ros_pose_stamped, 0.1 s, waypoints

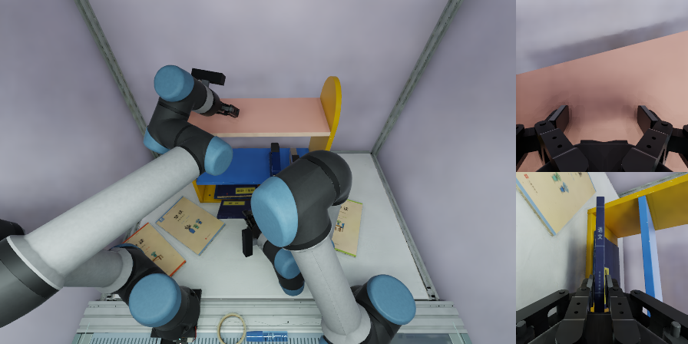R 305 82 113, 78 47 -42, 47 0 88, 12. L 519 153 432, 65 -23 -73, -33 -94 0, 78. Camera -133 32 898, 64 1 -77, 0 -100 -1
right_pose: {position: {x: 0.3046, y: 0.0818, z: 0.1135}, orientation: {x: 0.500, y: 0.677, z: 0.499, w: 0.205}}
right_gripper: {position: 0.0121}
left_pose: {position: {x: 0.5190, y: 0.1528, z: 0.4325}, orientation: {x: 0.915, y: -0.158, z: 0.365, w: 0.064}}
left_gripper: {position: 0.0782}

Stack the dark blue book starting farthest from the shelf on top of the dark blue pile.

right_pose: {position: {x: 0.3057, y: 0.0834, z: 0.1156}, orientation: {x: 0.500, y: 0.678, z: 0.498, w: 0.204}}
right_gripper: {position: 0.0011}
left_pose: {position: {x: 0.5172, y: 0.1525, z: 0.4230}, orientation: {x: 0.919, y: -0.161, z: 0.353, w: 0.063}}
left_gripper: {position: 0.0777}
